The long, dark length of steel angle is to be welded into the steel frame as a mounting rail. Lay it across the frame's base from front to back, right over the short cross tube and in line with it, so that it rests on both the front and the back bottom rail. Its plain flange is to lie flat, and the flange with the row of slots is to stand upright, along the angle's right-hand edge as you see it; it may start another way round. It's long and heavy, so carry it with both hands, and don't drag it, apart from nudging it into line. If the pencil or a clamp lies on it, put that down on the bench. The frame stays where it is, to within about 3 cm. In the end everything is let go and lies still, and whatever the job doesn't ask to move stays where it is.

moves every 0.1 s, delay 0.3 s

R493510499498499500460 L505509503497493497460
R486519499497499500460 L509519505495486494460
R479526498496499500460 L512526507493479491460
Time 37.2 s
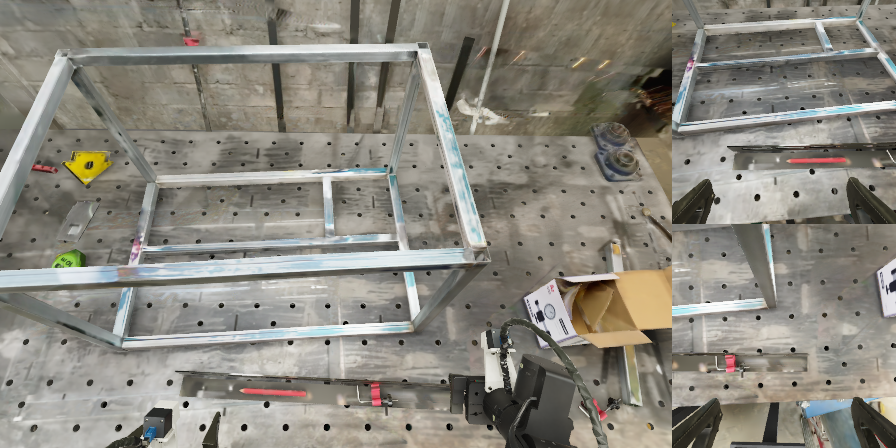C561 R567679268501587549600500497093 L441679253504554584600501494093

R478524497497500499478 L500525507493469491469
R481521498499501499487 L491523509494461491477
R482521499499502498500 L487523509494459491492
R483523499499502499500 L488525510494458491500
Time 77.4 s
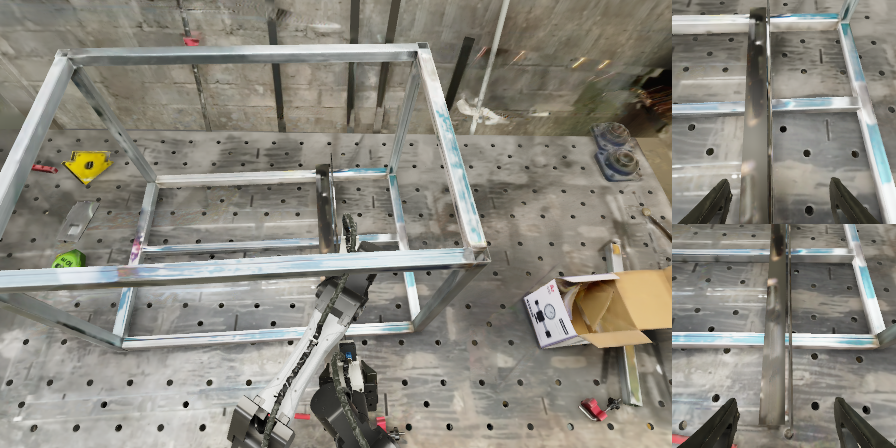C561 R509706277494567574600501507069 L511707340497568574600501503069

R503536476482500500500 L488518491492497501500
R501534478483500500500 L490516492493498500500
R501531480485499500500 L493510494495499500500
R500524484488498500500 L495505497497499499500
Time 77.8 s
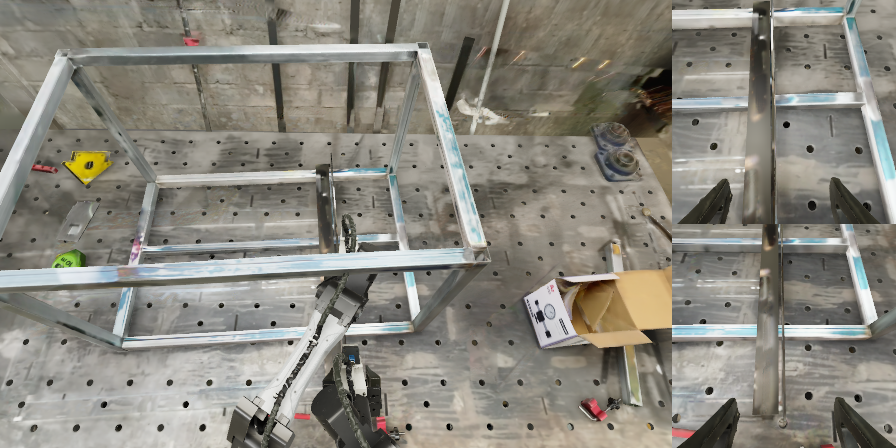C561 R511708275497571571600499505069 L510709338496570571600502504069

R499514489492498500500 L497499500
R498505494496498501500 L498497501
R498501498 L499496502
L501496501
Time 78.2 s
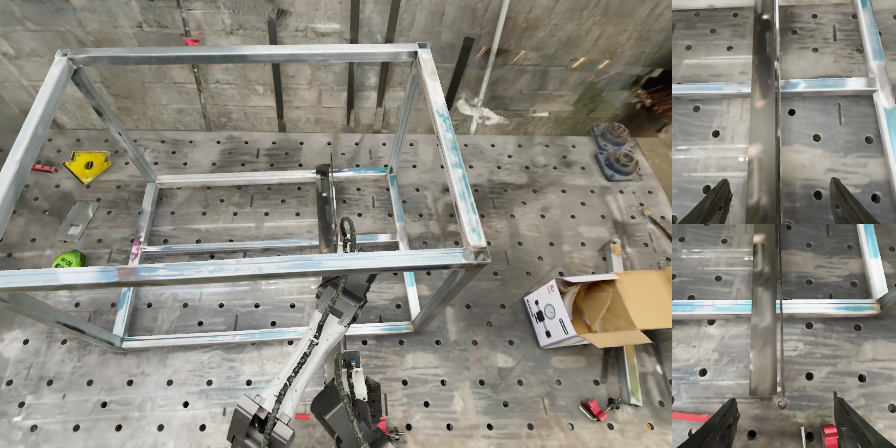C561 R511715270497579562600499505069 L508712336494574568600503505069

R500498501 L501496501
R500497502 L501496501
R500498502 L501497501
R500497502 L501498501
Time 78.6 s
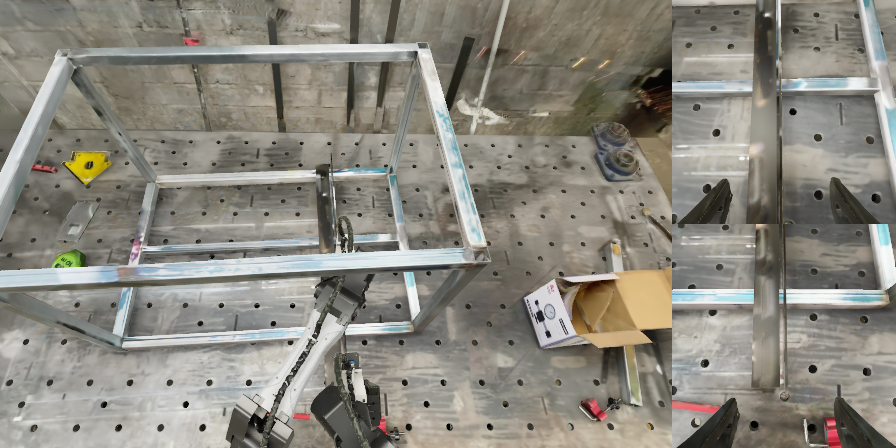C561 R511716269496580560600500506069 L508712336494574567600502506069

R500498502 L501499501
R500498502 L501498501
R500498502 L501499501
R500498502 L501499501
R500498502 L501499501
R500498502
R500498502
R500498501
R501498501
R501498501
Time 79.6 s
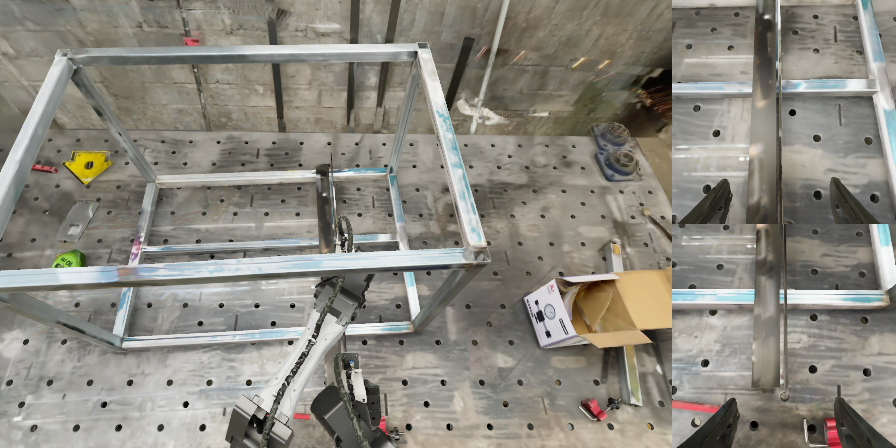C561 R511716269496580560600500507069 L508712337495573568600502506069

hold
hold
hold
hold
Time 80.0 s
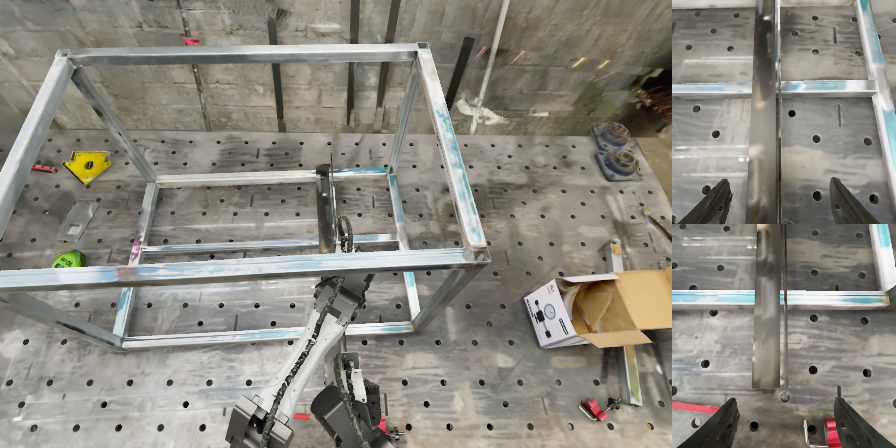C561 R511716269496580560600500507069 L508712337495573568600502506069

hold
hold
hold
hold
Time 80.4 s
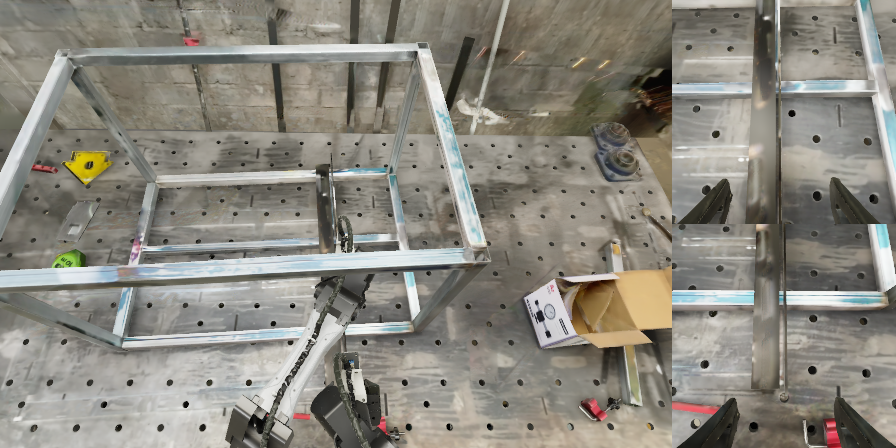C561 R511716269496580560600500507069 L508712337495573568600502506069

done
